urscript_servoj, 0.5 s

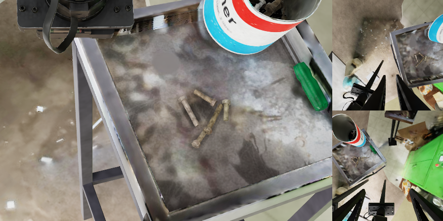R joints -12 76 98 -83 -6 -12, 276 -270 302, 48 0 -88, 2 -100 1, 95. L joints -20 95 96 -81 -13 -41, 324 153 212, 26 16 -95, 39 -92 -5, 24. Camera -7 16 692, 49 3 -87, 27 -96 12
servoj([-0.2102, 1.3320, 1.7023, -1.4535, -0.0988, -0.2076]) # right
rq_move(0) # right
servoj([-0.3458, 1.6536, 1.6820, -1.4074, -0.2325, -0.7237]) # left
rq_move(191) # left

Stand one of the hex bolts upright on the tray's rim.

servoj([-0.6360, 2.0277, 1.7042, -1.2085, -0.5144, -1.3588]) # left
rq_move(195) # left
